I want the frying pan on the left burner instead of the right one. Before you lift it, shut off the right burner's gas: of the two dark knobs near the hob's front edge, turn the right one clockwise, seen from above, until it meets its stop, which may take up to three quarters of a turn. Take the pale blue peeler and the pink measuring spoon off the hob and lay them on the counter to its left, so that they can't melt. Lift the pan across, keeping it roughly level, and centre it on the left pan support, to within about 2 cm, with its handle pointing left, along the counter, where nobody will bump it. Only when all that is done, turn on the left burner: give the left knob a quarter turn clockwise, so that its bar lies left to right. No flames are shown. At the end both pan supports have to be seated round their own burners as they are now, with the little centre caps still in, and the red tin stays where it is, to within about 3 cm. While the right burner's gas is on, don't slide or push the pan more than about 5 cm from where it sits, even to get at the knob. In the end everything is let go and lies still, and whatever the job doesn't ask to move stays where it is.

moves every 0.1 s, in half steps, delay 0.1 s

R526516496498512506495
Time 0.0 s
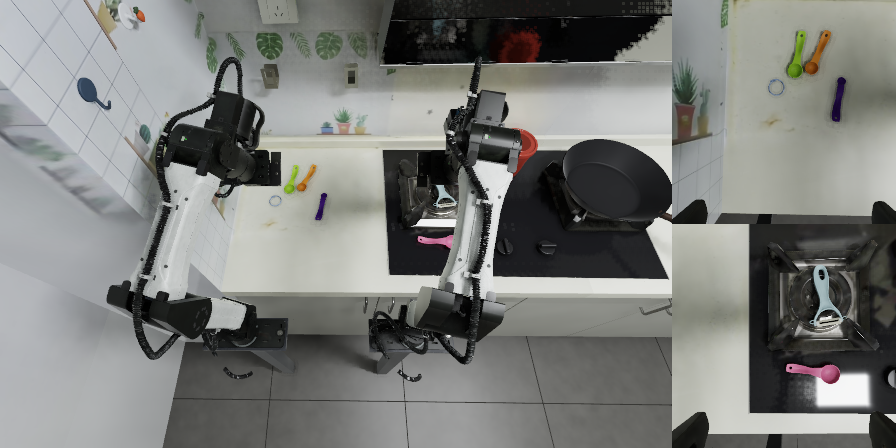C561 R555650363500589546600501498094 L452649363501588548600498500094

R551532493493522512495
R559536492493526516500
R560538496495526518493
R558540500497526520493
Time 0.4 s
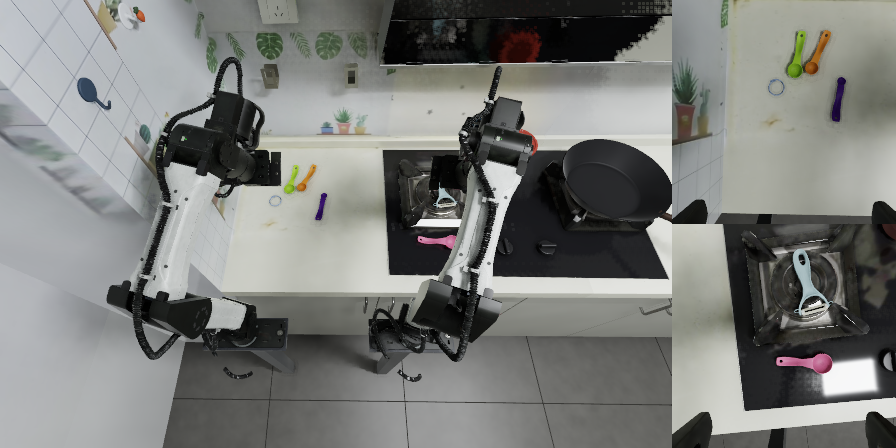C561 R563654361502591542599504485089 L452649363501588548600498500094

R552538501497524520500
R554540501497526520494
R558540502497528522494
R554538501497528520500
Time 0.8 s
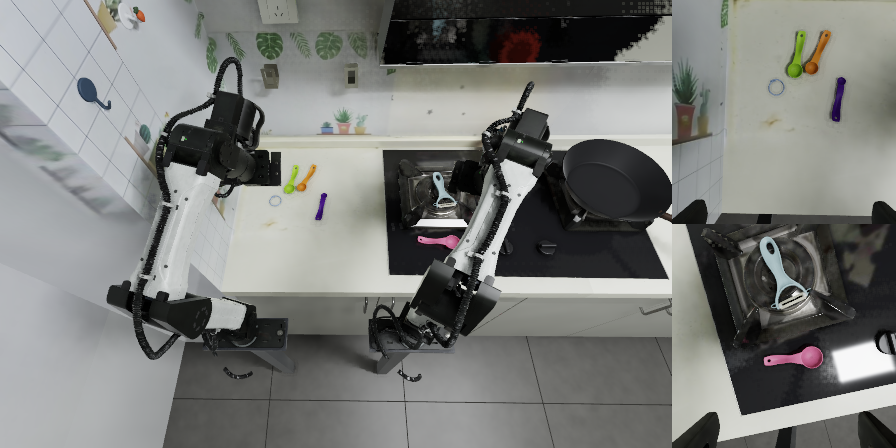C561 R573661359502592538595511470080 L452649363501588548600498500094

R556540501497530520494
R558542500497530520494
R554538497497530518500
R558542498495532518493
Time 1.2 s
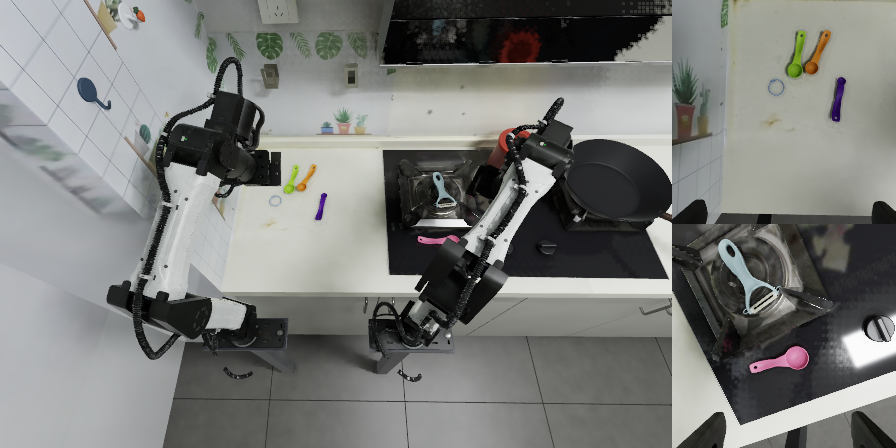C561 R584667358501594534587516454074 L452649363501588548600498500094

R558544498495532520493
R556540497495530518500
R560540498497534518494
R564534498497536514494
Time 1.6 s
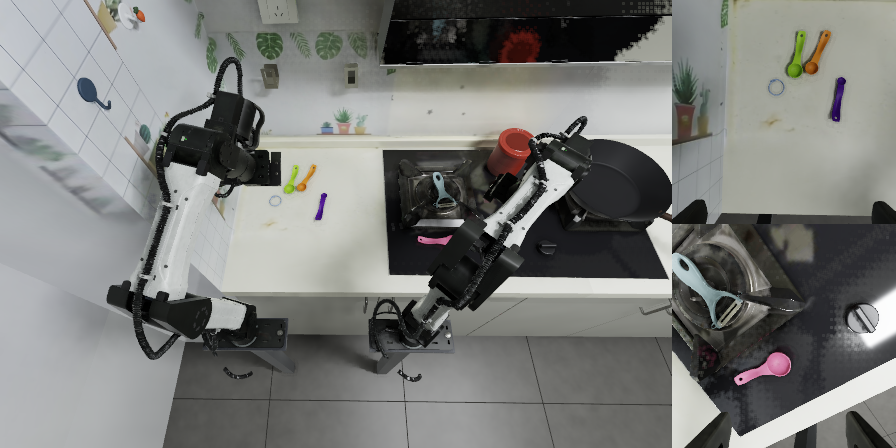C561 R594675356499596529577519439066 L452649363501588548600498500094

R562526500499532512500
R568528500497534512494
R572530500497536510494
R566526498497534510500
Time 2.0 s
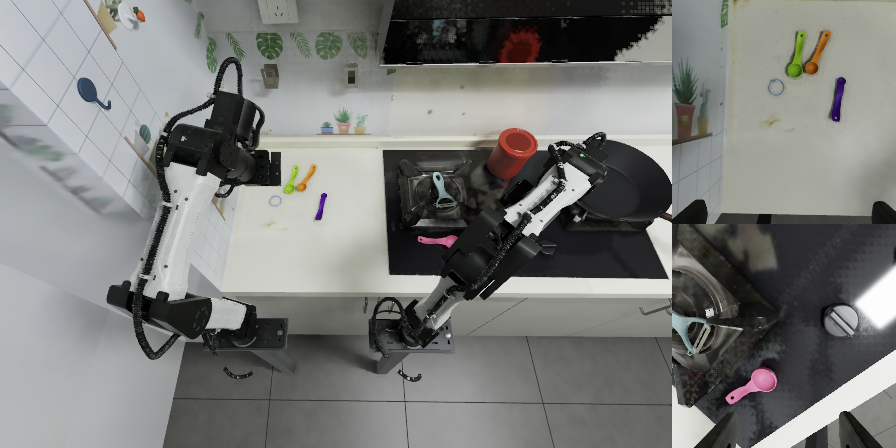C561 R603682355497597525564521426058 L452649363501588548600498500094

R568530496495536510494
R572532494493538510494
R568530494494536508500
R571536488490538507493
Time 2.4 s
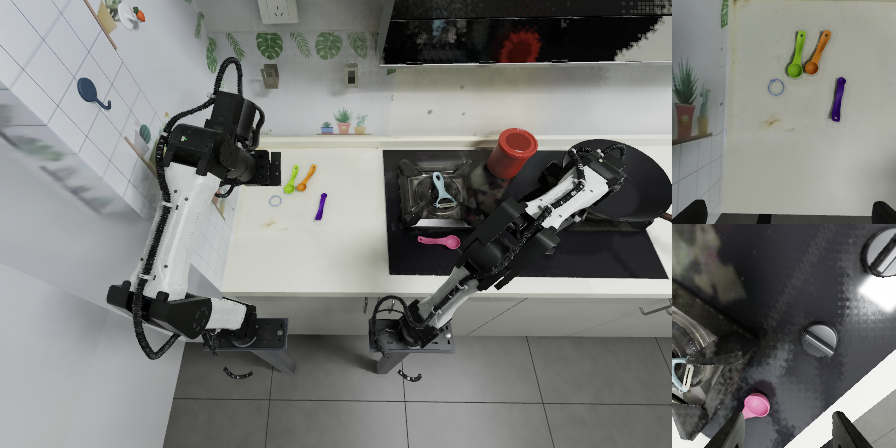C561 R614688355496597523549522416052 L452649363501588548600498500094

R573536484490540507493
R569532484490538507500
R569540482488540507495
R569544480485542509495
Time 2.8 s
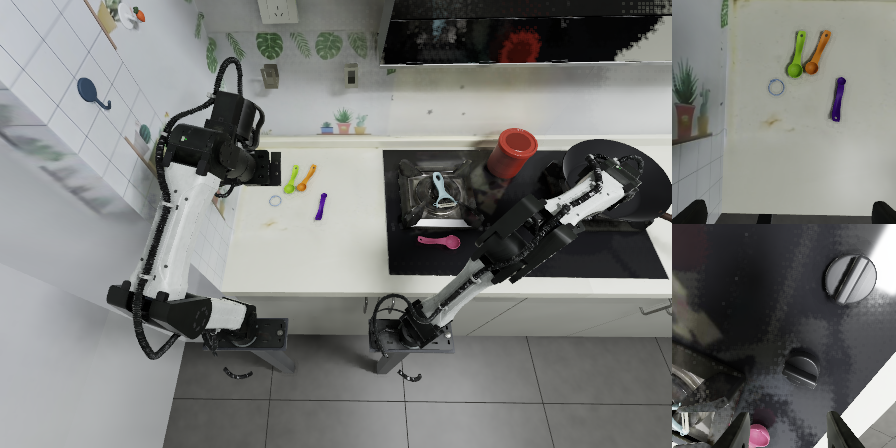C561 R625694354496598521533521408044 L452649363501588548600498500094

R561540484488538507500
R553546479485538509495
R539546478485538509495
R535546480485536509500
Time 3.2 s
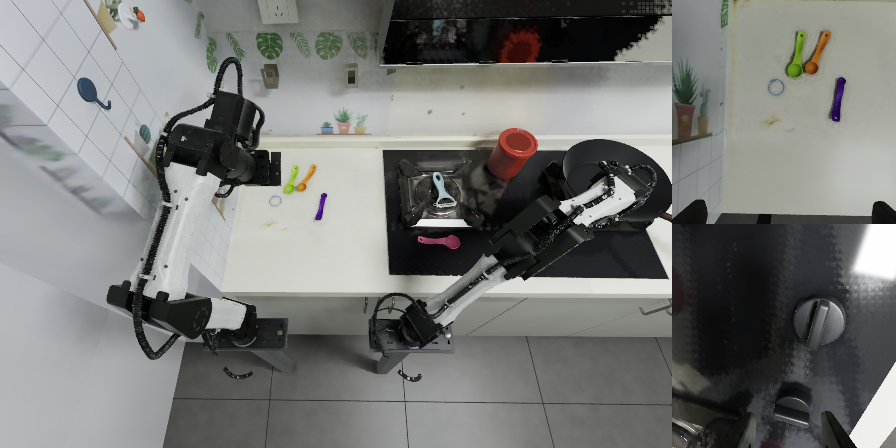C561 R635701354497598517516518403038 L452649363501588548600498500094

R525536480488528507500
R517534483490522505500
R511530485492518503500
R509530489492514502500
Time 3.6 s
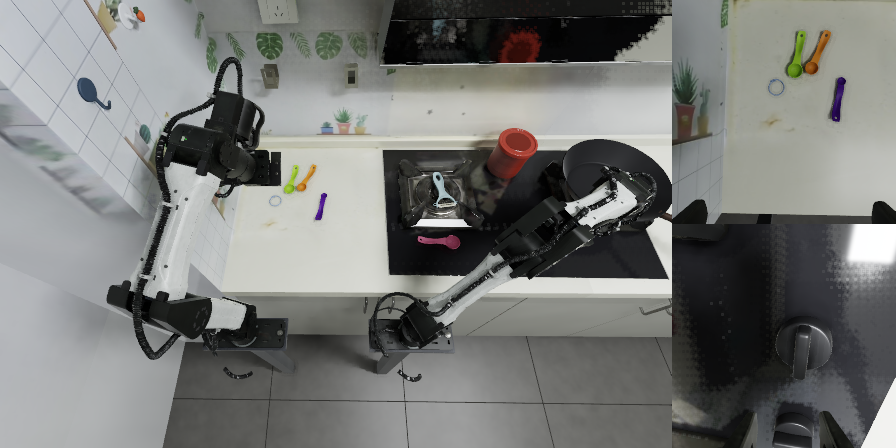C561 R638706353496599514504514401037 L452649363501588548600498500094

R505536488492512503500
R499542486490510507500
R497544486490508507500
R495544486490508507500
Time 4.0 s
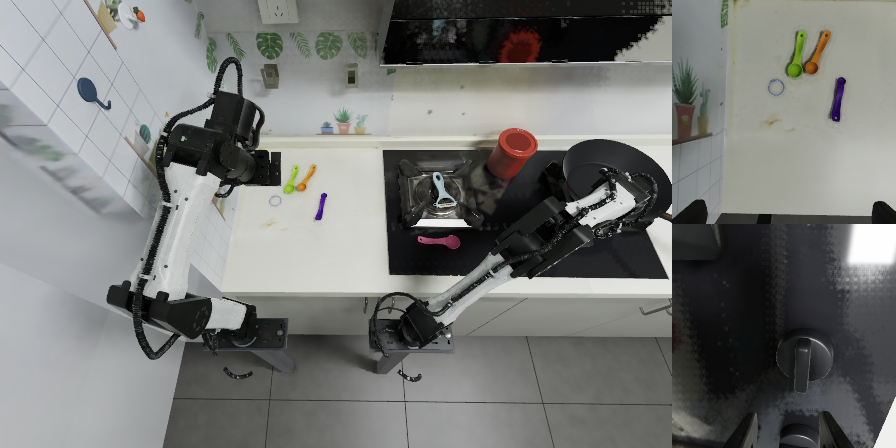C561 R640707353499599514499514401037 L452649363501588548600498500094

R495540486492508507500
R495534486492506507500
R495528488492504505500
R493526486492504507500
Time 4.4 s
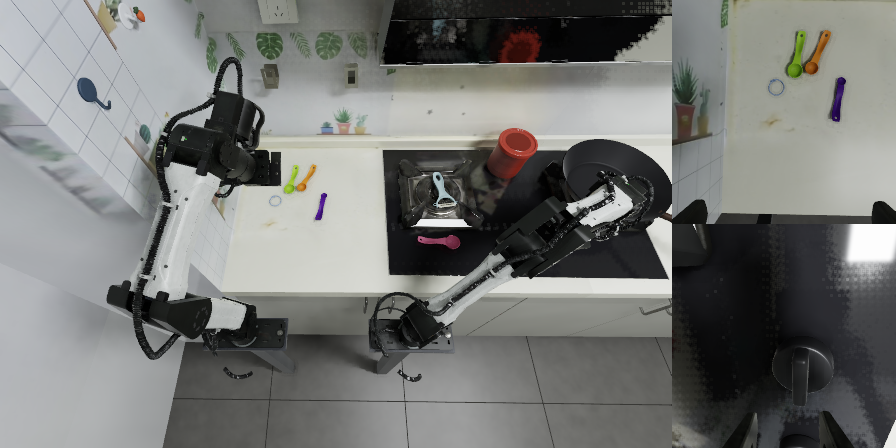C561 R640710353498599514497514401037 L452649363501588548600498500094

R491524485492504507500
R491522485492504507500
R491522485492504507500
R491522485492502507500
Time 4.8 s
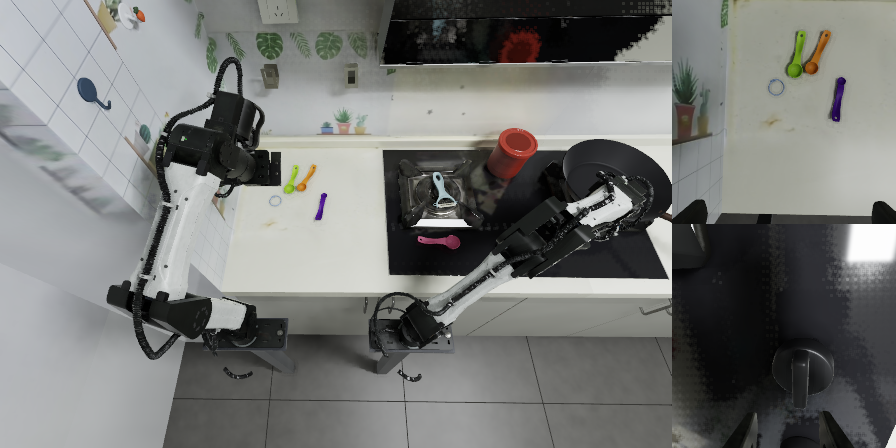C561 R640711353498599514496514401037 L452649363501588548600498500094

R491522485492502507500
R491522485492502507500
R491522485492502507500
R491522485492502507500
R491522485492502507500
R491520487492502507500
R491514489494502506500
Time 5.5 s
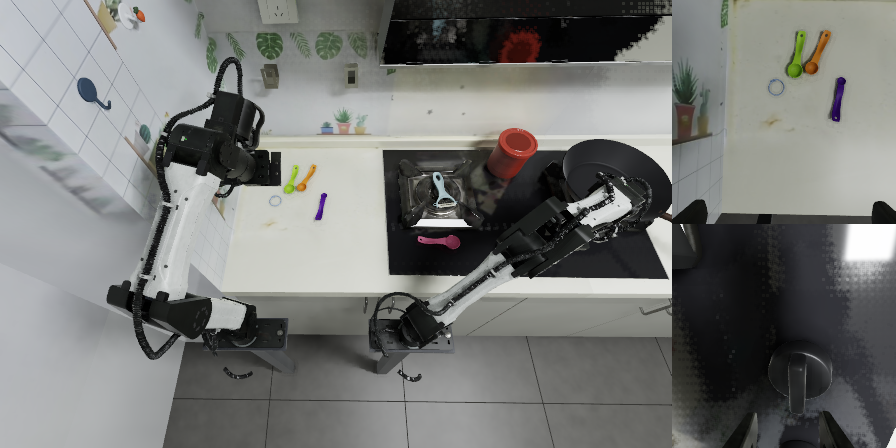C561 R640712353498599512496512401037 L452649363501588548600498500094

R493504492
R493500492
R492500494
R492500494
R492500494
R492500494
R492500494
R492500494
R492500494
R492498496
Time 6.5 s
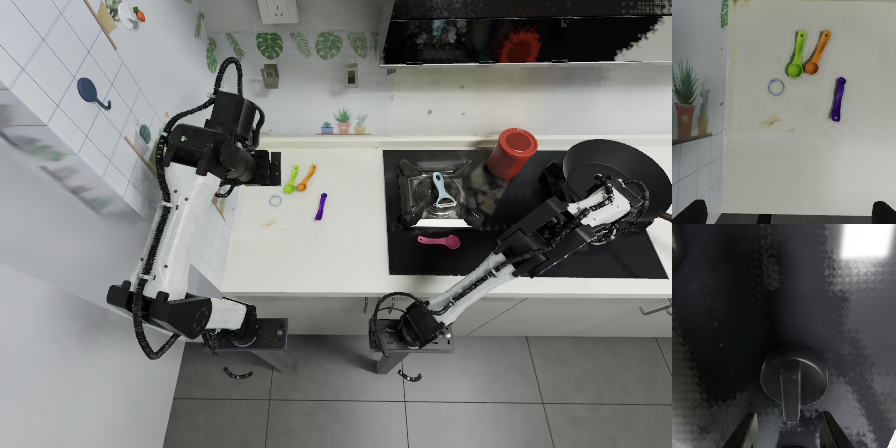C561 R640714352497599511495510401037 L452649363501588548600498500094

R496498496
R498498498
hold
R500498498
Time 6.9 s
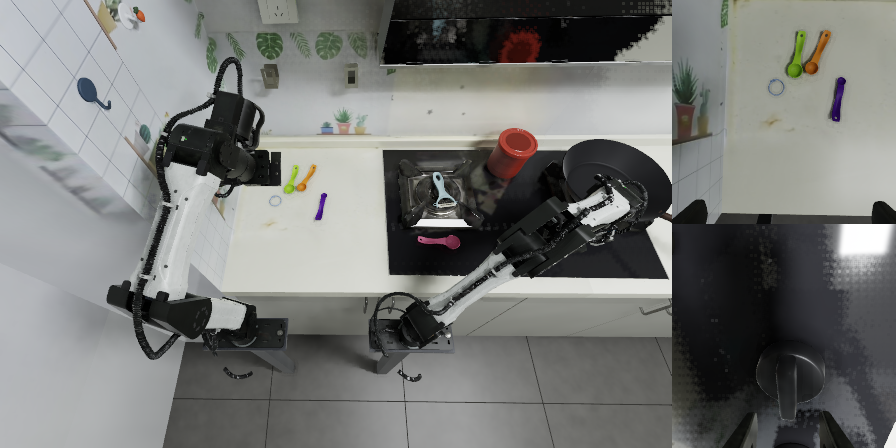C561 R639714352495599510495510401037 L452649363501588548600498500094

hold
R500510498
R500520500
R504522502502500498495
R512516507504500494495
R517508511504500492494
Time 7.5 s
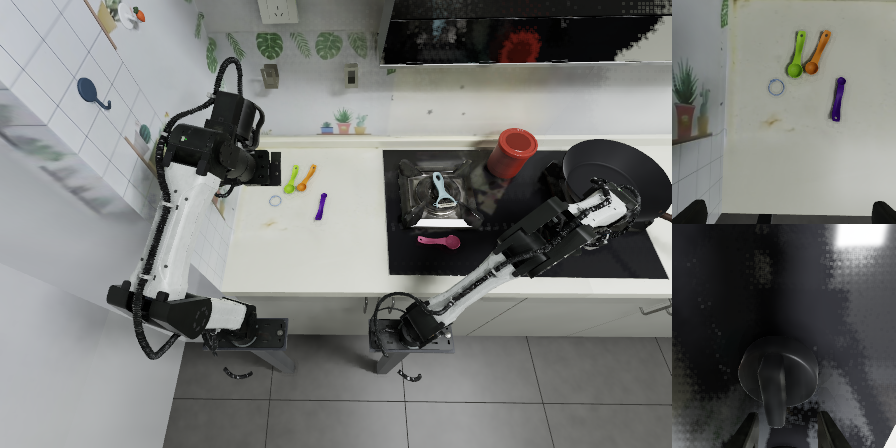C561 R637717350492599508495508400035 L452649363501588548600498500094

R517504509504500492494
R517500509504500492494
R515500509504500492494
R515500509504500494494
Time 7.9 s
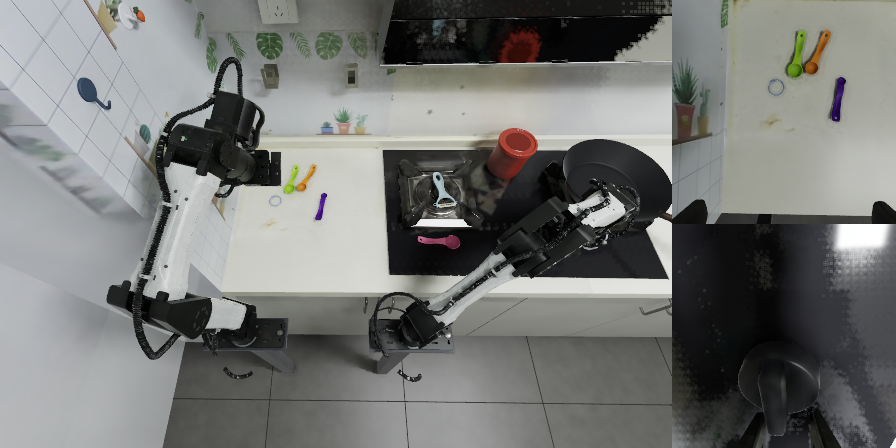C561 R637718350493599508495508400025 L452649363501588548600498500094

R515500509504500494494
R516498507502500494494
R516498507502500494495
R516498507502500494495
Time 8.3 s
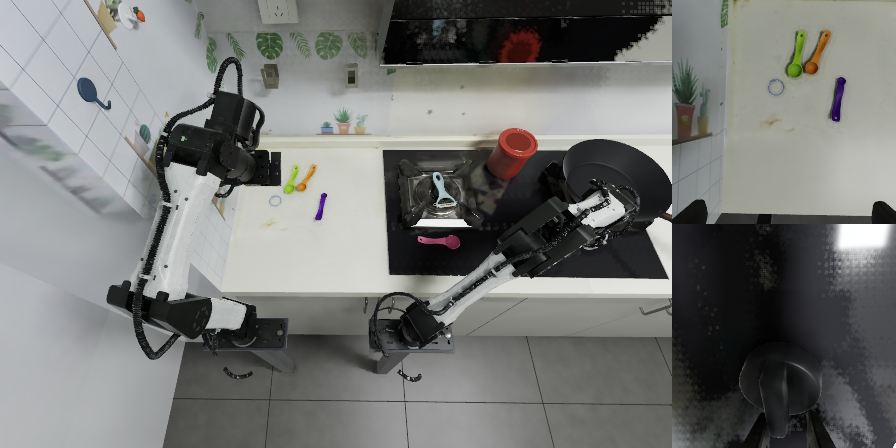C561 R637718351493599509495508400022 L452649363501588548600498500094

R520496501502516494507
R524492495502532496500
R524492494502530496500
R524492494500566500500
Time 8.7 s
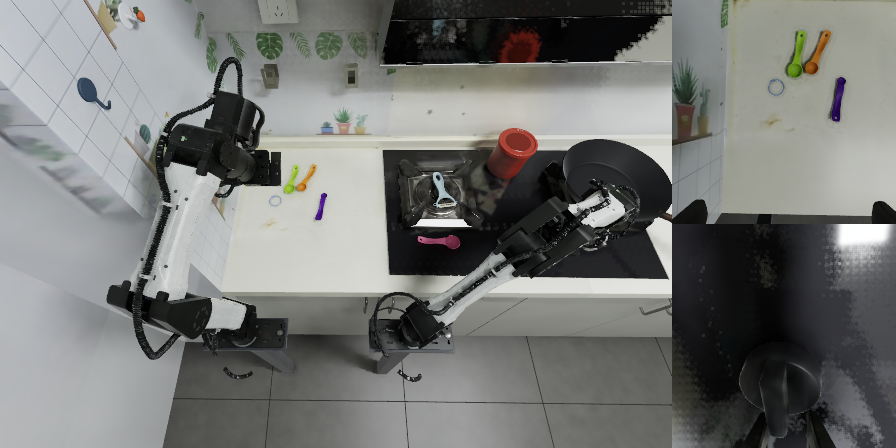C561 R637718351493599509489509401022 L452649363501588548600498500094

R525492492496600504500
R525492490494630506500
R525494486492646507507
R525494486497624510500
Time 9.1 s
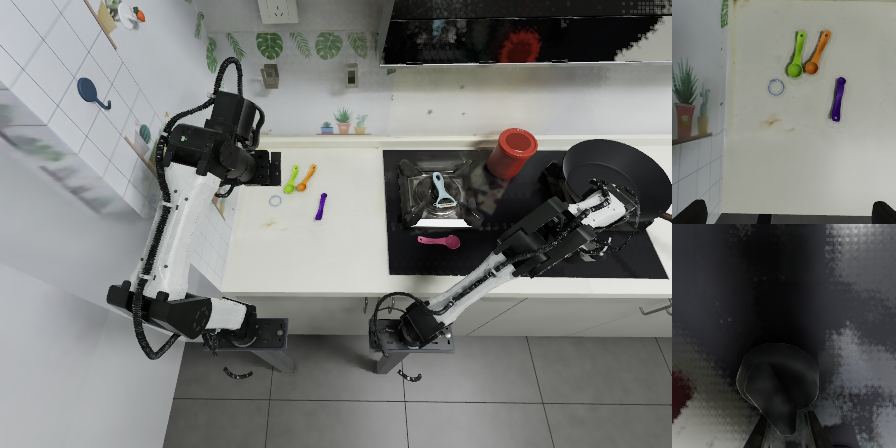C561 R637717352492599512455507411020 L452649363501588548600498500094

R500500500500500500500
R500500500500500500507
R500500498500494500500
hold
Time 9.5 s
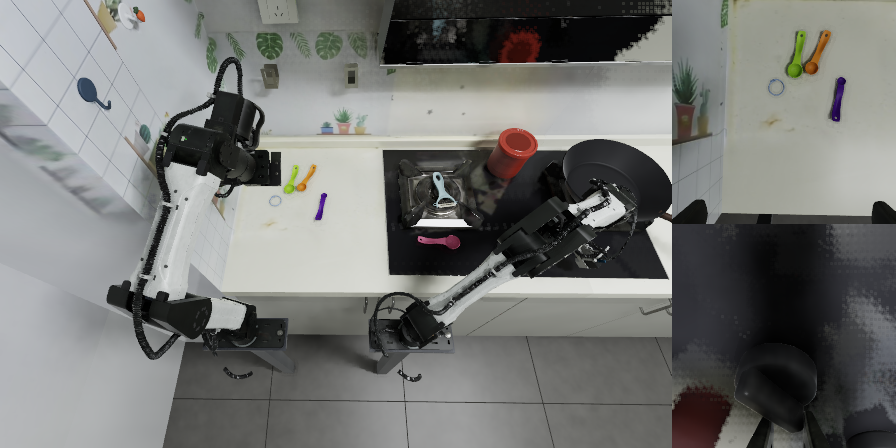C561 R637717354492599515430505428018 L452649363501588548600498500094

hold
R503498510504488496519
R507496520508476493519
R507496520508476493511
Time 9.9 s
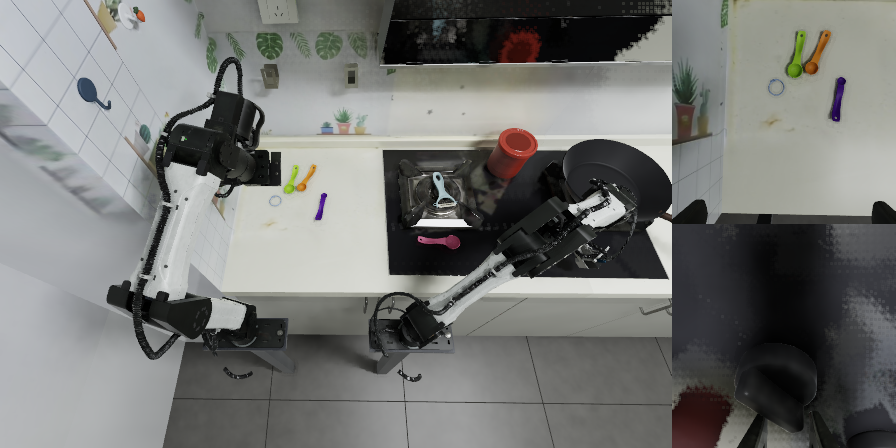C561 R637717354492599515430505429025 L452649363501588548600498500094

R513496519507466488500
R519496515505456486500
R523496511501448484500
R528492508499444482500
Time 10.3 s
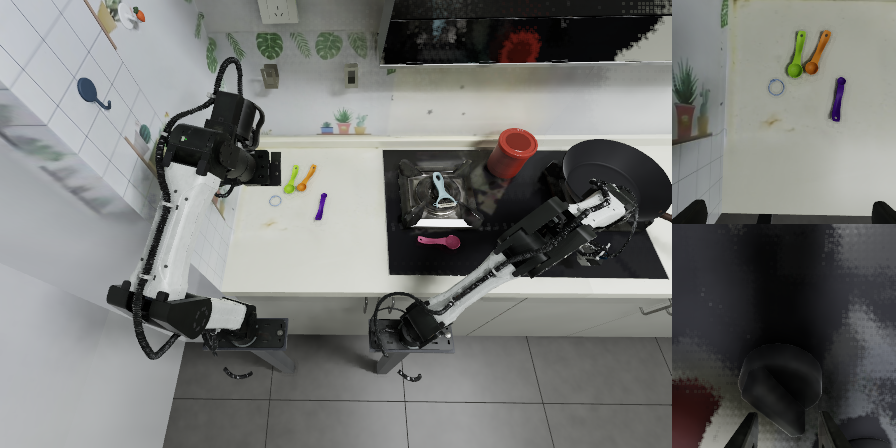C561 R638718354492599515441507420035 L452649363501588548600498500094

R522490507499456484500
R528490506497454482500
R534490504497452482500
R534490506497458482500
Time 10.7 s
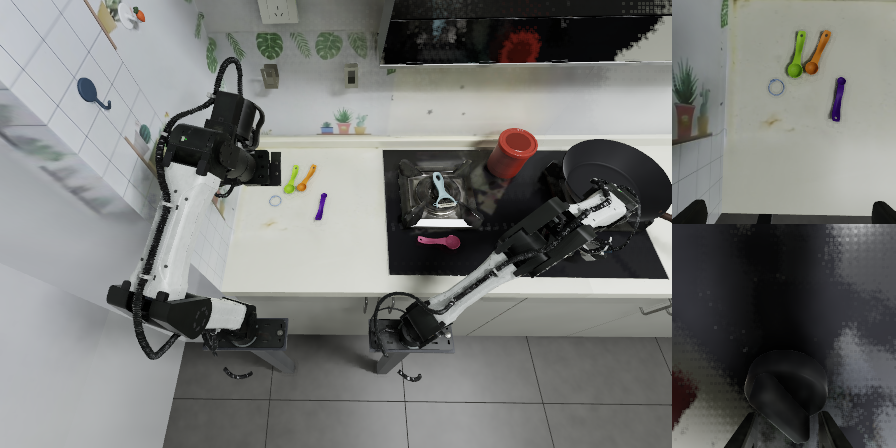C561 R638718353492599512457507410036 L452649363501588548600498500094

R532490508499464482500
R532490508499470482500
R531490512501478484500
R529492514503484486500
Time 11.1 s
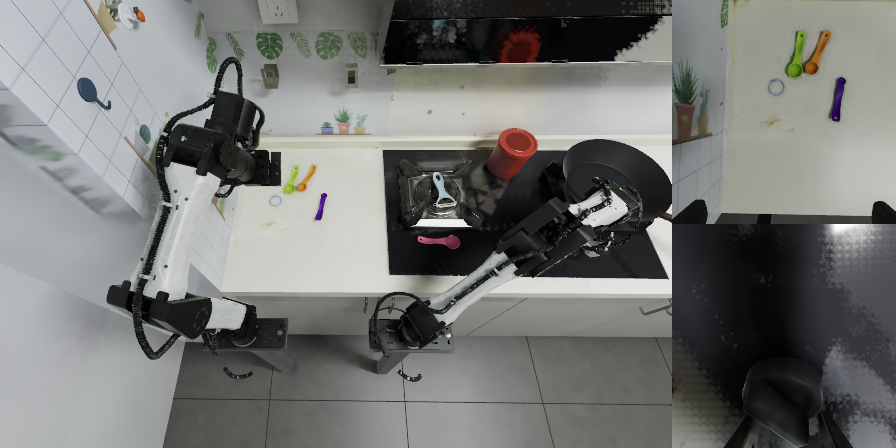C561 R639718352492599508470505405036 L452649363501588548600498500094

R525492516505486486500
R523492515505488488500
R523492517505490488491
R523492517505492488491
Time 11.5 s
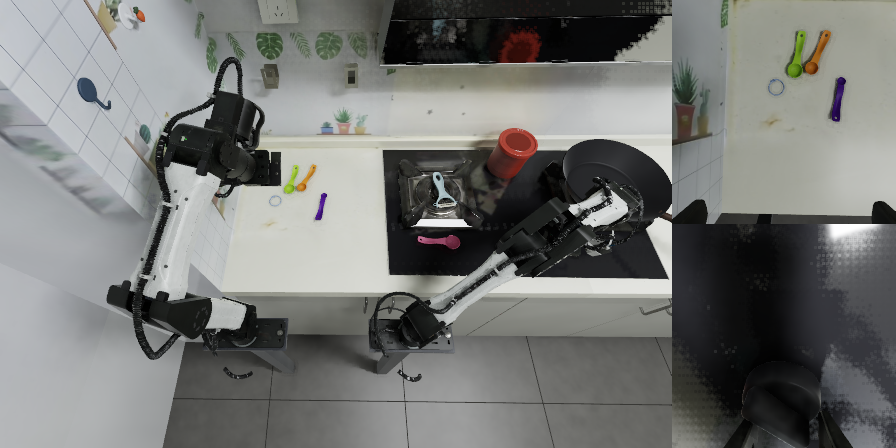C561 R640718351493600507473505404035 L452649363501588548600498500094

R523492519507492488482
R525492520507492488491
R525494520507492488482
R529494518507492486482
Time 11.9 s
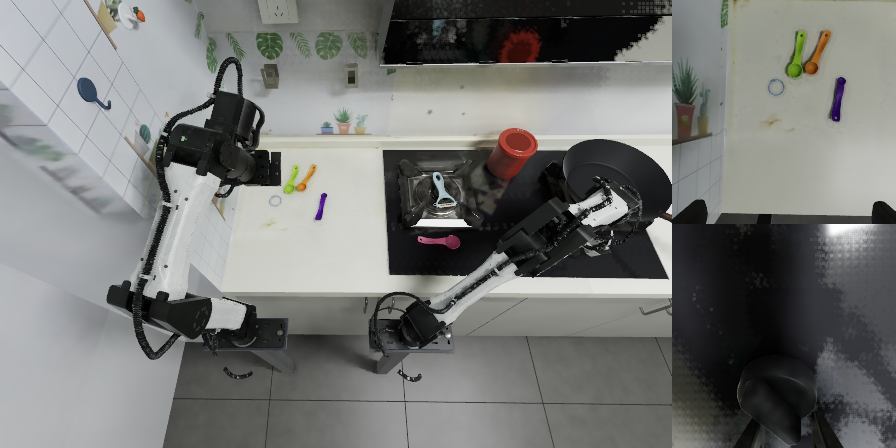C561 R639718351492599506474504404028 L452649363501588548600498500094

R529494518507492486491
R529494518507494486491
R529494518507494486491
R529494518507494486490
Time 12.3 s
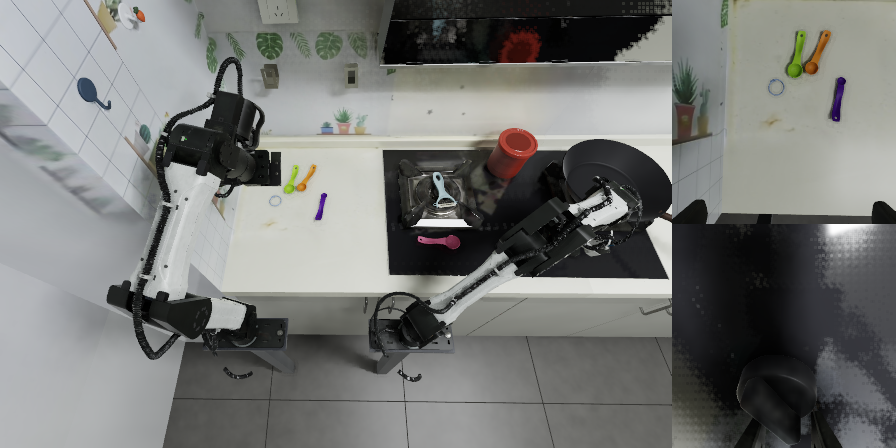C561 R639718351492599506474504404027 L452649363501588548600498500094

R529494518507494486490
R529494518507494486490
R529494518507494486490
R529494518507494486490
R529494518507496486490
R527494518507496486490
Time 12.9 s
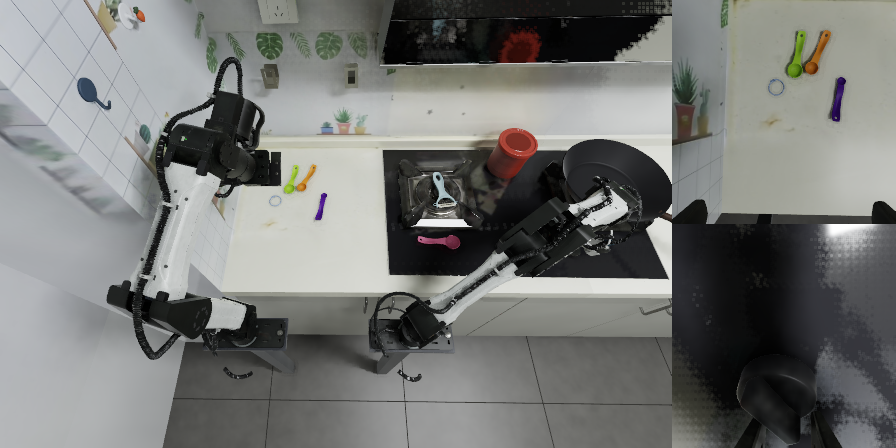C561 R639718351491599506475504403027 L452649363501588548600498500094

R519494511504500492514
R512496507502500494508
R504496502500502498500
R483500489496504508500
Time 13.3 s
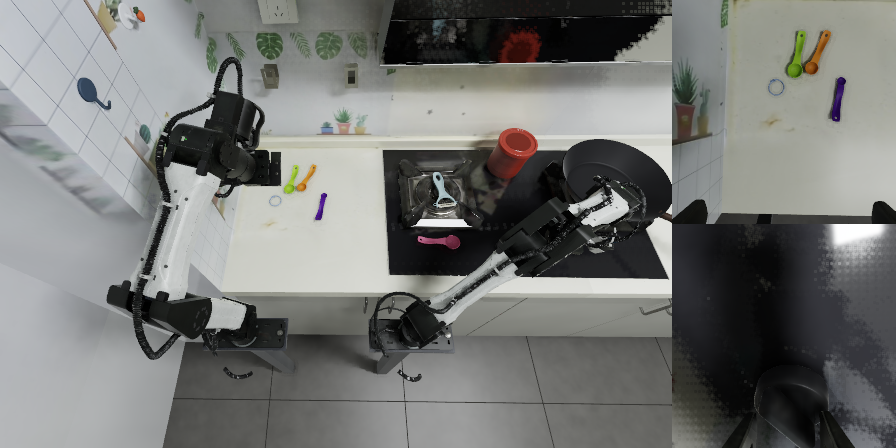C561 R642717352496600508476507403036 L452649363501588548600498500094

R473500484493504512500
R473494484493504512500
R473488484493504512500
R475488486494488508500
R475488486492472505500
R473490486490458501500
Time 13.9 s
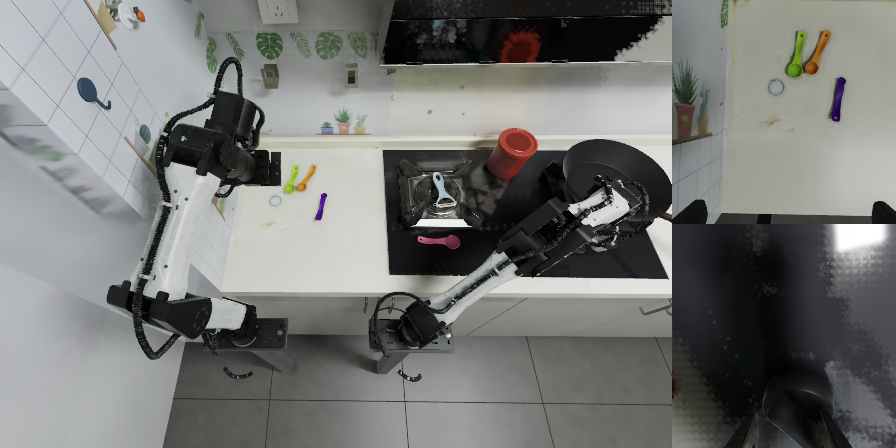C561 R643717353498600508479508403035 L452649363501588548600498500094

R473488486490450499500
R473488488490446497500
R469486490490444497500
R468484492490458499500
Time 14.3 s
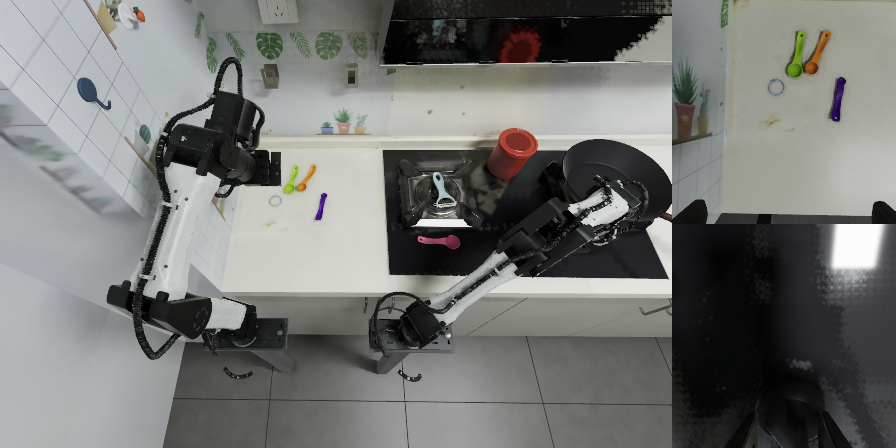C561 R644717352500600506497506400035 L452649363501588548600498500094

R469484490492474502500
R471484490494486504500
R471484490496492506500
R471484490496496506500
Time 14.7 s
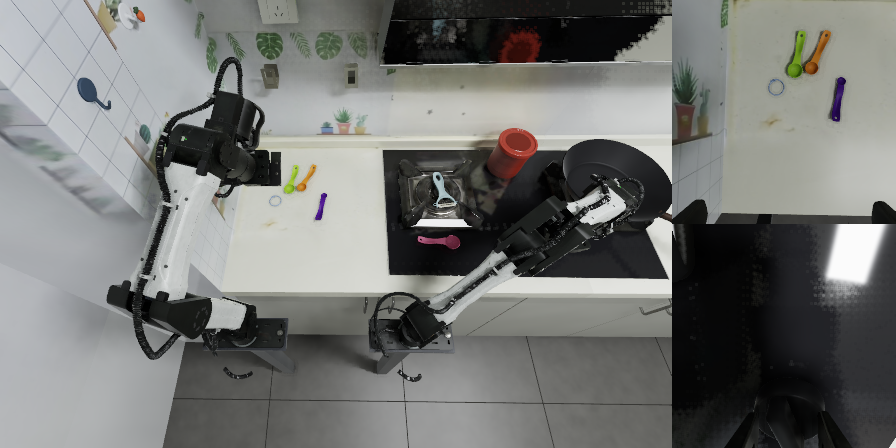C561 R643718352502600504514504401035 L452649363501588548600498500094

R471484490496498506500
R471484490496498506500
R471484490496498506500
R471484490496498506500
R471484490496498506500
R471484490496498506500
